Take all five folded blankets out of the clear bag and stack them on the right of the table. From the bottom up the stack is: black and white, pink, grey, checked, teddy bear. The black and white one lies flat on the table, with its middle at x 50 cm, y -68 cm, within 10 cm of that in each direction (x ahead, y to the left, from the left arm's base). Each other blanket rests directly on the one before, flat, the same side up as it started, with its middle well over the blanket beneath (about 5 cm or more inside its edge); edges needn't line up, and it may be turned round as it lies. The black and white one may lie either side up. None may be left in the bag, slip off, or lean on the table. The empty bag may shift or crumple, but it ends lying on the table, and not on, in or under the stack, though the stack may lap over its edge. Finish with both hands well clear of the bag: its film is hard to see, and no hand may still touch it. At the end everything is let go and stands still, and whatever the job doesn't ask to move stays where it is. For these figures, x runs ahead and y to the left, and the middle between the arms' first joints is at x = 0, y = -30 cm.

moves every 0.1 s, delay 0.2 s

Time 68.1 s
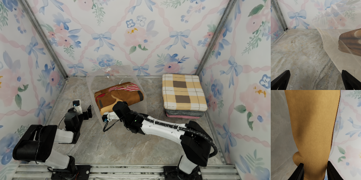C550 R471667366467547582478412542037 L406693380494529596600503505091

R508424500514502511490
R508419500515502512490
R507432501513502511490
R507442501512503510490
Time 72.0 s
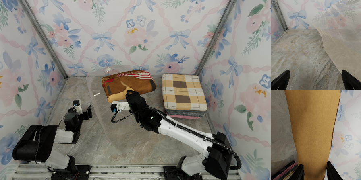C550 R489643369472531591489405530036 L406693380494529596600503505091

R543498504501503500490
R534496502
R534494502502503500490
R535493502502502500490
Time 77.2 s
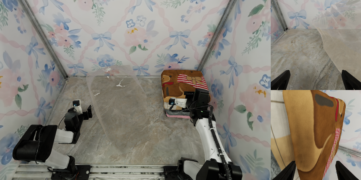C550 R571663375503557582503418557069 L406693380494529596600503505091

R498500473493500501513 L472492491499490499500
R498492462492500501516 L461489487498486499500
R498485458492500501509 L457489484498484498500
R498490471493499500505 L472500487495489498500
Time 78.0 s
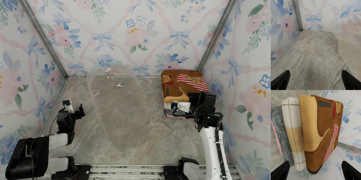C550 R570655362503561579504421561090 L392688376478529593598502522091

R500495493 L484498494498494498500
R499503497 L484497496498494498500
R500506499497499500500 L484494496499494499500
R500504500 L487492498500495499500
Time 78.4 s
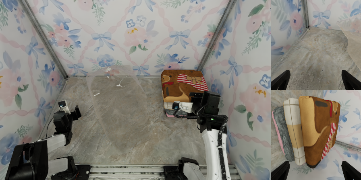C550 R570651359504561579504421561090 L386688373472532590596502529091

R500503501 L488492498501495499500
R500503502 L488493498500495499500
R501502502 L488493498500495499500
R501502502 L488491499501495499500
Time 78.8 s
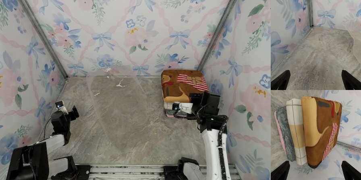C550 R570651359503562578504422562090 L383688372468534589594502533091

L491492500501496499500
L493493500501497499500
L496493501
L496493501
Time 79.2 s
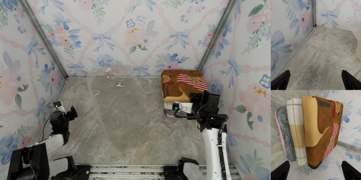C550 R570652359503563578503422563090 L380687372466534587593501536091

L496492501
L496492501
L497493501
L498496501
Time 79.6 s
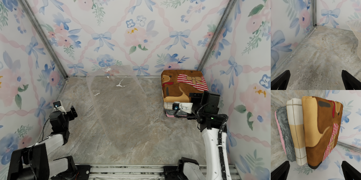C550 R570652359503563578503422563090 L380687371465535587593501537091

hold
hold
hold
hold
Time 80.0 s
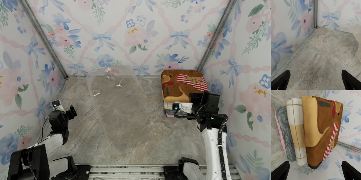C550 R570652359503563578503422563090 L379686372464534587593500538091

hold
hold
hold
hold
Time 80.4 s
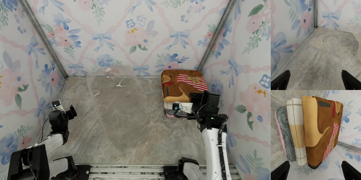C550 R570652359503563578503422563090 L379686372464534587593500538091

hold
hold
hold
hold
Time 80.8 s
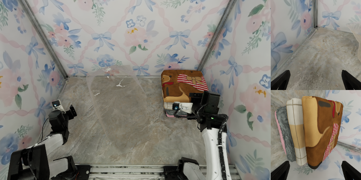C550 R570652359503563578503422563090 L379686372464534587593500538091

hold
hold
hold
hold
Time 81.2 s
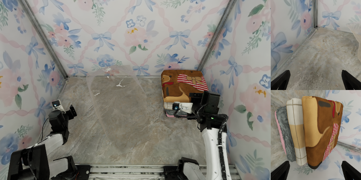C550 R570652359503563578503422563090 L379686372464534587593500538091

done
